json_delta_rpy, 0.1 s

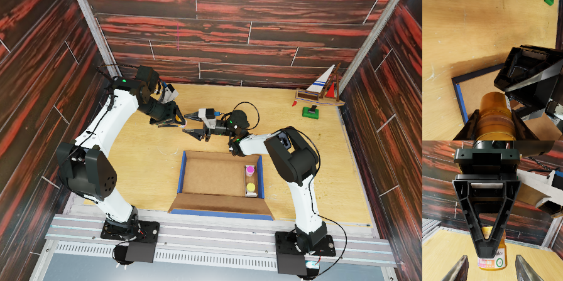R 339 134 225, -4 99 15, 97 0 23, 52. L 331 157 236, 17 -58 -79, -12 -81 57, 31. Camera -159 16 883, 55 3 -84, 7 -100 1

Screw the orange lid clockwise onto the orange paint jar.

{"right": {"position": {"x": 0.0, "y": -0.2, "z": -0.3}, "rotation": {"roll": -0.2, "pitch": 0.1, "yaw": 0.0}, "grip": 0.21}, "left": {"grip": 0.20}}
